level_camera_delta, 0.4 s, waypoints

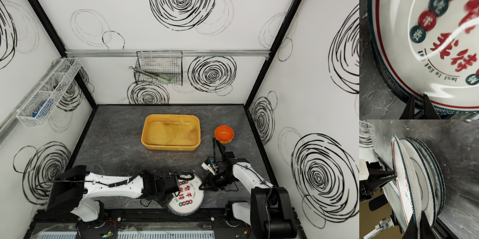R 112 810 253, -76 63 -14, 62 77 11, 6. L -65 839 220, 18 98 12, 74 -5 -67, 11. Camera 883, 0 76 65, 100 -1 0

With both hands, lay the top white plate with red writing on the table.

R482461506499501503494 L457457503499500501499
